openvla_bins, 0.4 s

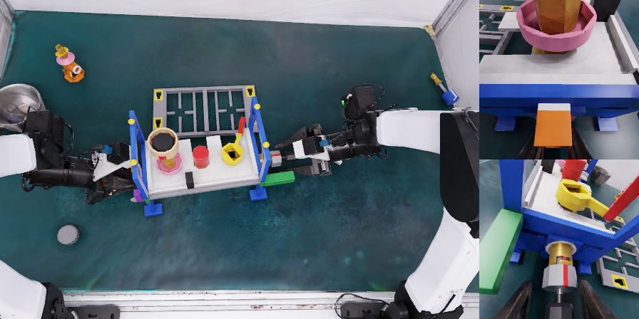R 94 -2 756, -93 21 29, -18 -97 15, 51. L -216 42 736, 78 14 61, 16 89 -42, 21. Camera 724, 5 -44 -90

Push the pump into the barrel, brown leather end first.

128 135 133 142 125 129 143 128 128 128 128 128 128 0
